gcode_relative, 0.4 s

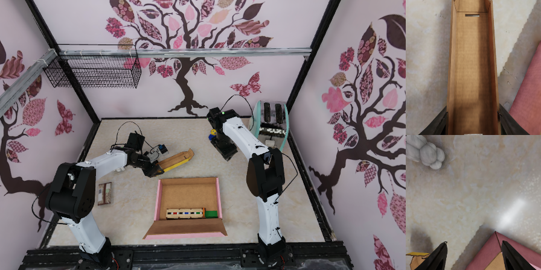R 388 -167 133, 9 -9 -99, -85 -52 -3, 65. L 370 135 55, 24 -51 -83, -86 -50 5, 53. Camera -143 -54 879, 65 -2 -76, -3 -100 0

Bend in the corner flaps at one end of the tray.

T1 G91 G1 X26.0 Y30.8 Z-15.1 A1.9 B2.0 C-14.6 S65.7
T2 G91 G1 X7.7 Y-37.4 Z-20.7 A0.0 B0.0 C-12.8 S49.5
